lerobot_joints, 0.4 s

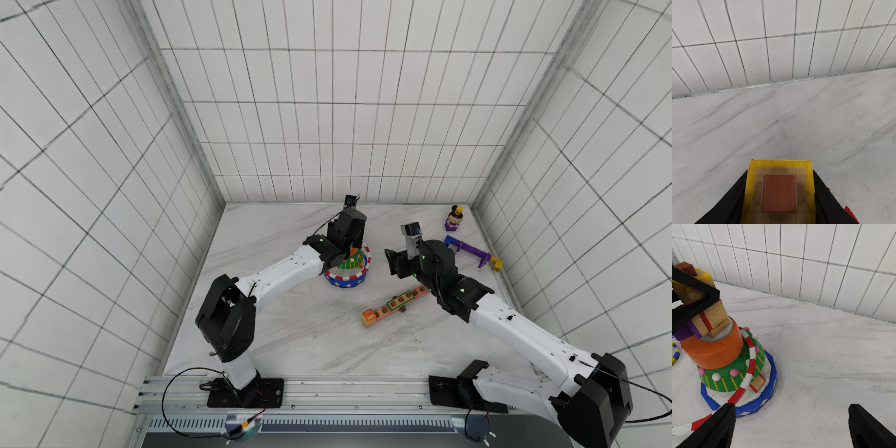R joints 41 64 48 -10 14 6, 327 -123 248, 85 31 -43, 34 -94 0, 73. L joints -43 99 81 -17 -27 -16, 415 21 248, 85 -17 -50, -20 -98 -2, 31. Camera -129 61 893, 65 0 -76, 0 -100 0
{"right_j1.pos": 41.1, "right_j2.pos": 64.3, "right_j3.pos": 48.5, "right_j4.pos": -10.2, "right_j5.pos": 13.9, "right_j6.pos": 6.4, "right_grip.pos": 79, "left_j1.pos": -43.1, "left_j2.pos": 98.7, "left_j3.pos": 81.1, "left_j4.pos": -16.5, "left_j5.pos": -27.2, "left_j6.pos": -16.3, "left_grip.pos": 33}

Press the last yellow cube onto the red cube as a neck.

{"right_j1.pos": 41.1, "right_j2.pos": 64.3, "right_j3.pos": 48.5, "right_j4.pos": -10.2, "right_j5.pos": 13.9, "right_j6.pos": 6.4, "right_grip.pos": 79, "left_j1.pos": -47.7, "left_j2.pos": 106.0, "left_j3.pos": 92.1, "left_j4.pos": -30.4, "left_j5.pos": -45.0, "left_j6.pos": -34.5, "left_grip.pos": 0}
